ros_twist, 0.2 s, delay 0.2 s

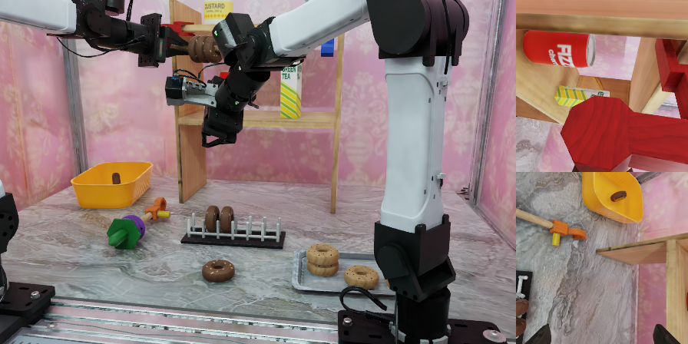R 322 45 228, 55 58 -60, 70 8 71, 74. L 427 124 378, 76 -63 -16, 16 -6 99, 13. Camera -508 -185 358, 96 15 -25, 16 -99 0

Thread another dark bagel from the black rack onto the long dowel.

right_twist: {linear: {x: -0.009, y: -0.127, z: -0.169}, angular: {x: 0.27, y: 1.08, z: -0.06}}
right_gripper: {position: 0.074}
left_twist: {linear: {x: 0.000, y: 0.000, z: 0.000}, angular: {x: 0.00, y: 0.00, z: 0.00}}
left_gripper: {position: 0.000}
